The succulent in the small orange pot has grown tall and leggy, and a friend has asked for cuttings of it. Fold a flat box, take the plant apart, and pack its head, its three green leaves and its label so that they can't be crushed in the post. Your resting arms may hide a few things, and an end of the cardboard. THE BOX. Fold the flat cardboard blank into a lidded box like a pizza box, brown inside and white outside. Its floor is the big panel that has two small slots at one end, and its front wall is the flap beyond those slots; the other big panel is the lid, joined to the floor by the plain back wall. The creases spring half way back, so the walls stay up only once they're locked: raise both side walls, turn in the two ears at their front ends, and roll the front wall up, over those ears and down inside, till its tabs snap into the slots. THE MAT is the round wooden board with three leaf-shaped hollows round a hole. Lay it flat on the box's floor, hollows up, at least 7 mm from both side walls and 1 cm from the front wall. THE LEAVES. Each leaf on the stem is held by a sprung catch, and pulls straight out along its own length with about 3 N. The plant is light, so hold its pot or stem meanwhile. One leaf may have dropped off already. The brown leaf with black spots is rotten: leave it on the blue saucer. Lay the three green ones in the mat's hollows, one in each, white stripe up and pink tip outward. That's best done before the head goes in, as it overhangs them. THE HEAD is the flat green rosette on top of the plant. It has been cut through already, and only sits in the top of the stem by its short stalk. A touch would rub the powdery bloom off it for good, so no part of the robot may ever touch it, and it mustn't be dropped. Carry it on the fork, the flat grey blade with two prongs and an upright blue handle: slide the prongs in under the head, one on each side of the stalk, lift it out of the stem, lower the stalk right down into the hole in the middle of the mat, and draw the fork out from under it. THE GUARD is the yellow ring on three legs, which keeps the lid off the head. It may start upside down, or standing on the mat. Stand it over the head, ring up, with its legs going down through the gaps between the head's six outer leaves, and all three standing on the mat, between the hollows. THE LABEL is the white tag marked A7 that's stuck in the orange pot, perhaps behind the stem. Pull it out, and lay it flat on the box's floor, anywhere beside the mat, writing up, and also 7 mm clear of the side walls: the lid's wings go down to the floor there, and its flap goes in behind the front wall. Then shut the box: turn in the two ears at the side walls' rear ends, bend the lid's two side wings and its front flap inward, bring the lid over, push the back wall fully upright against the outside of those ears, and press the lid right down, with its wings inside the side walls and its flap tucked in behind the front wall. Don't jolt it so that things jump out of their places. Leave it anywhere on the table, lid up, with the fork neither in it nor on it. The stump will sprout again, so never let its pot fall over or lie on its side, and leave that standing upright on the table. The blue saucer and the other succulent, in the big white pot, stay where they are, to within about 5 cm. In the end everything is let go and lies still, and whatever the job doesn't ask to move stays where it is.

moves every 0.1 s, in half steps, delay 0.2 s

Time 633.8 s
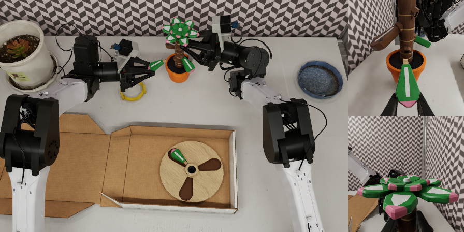C562 R498664395404474509509501600024 L479690392597516518519499402025

R500496500 L503508499
R500496500 L503506499
L503506499
R500496500 L502506501
L500506500
L499506502
L500506500
L500504500
L500506500
L499504502
L500504500
L500504500
L486496498497500516500
L469488495494500532500
L459474494492500547500
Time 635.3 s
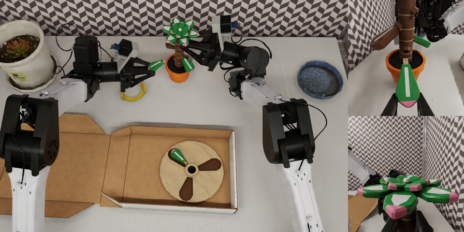C562 R498664395404474509509501600024 L479691391597517518519498402025

L446458493495498555500
L446460473490494557500
L450470451484492559500
L473484424478482554500
L491484413478474549500
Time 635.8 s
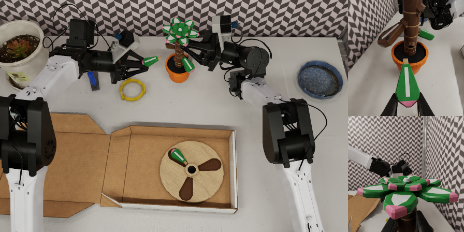C562 R498664395404474509509501600024 L473686391590541518520499402025

L501486430484478535500
L519482438488476525500
L523490445491468520500
L520500441487464518500
L528484443493462516500
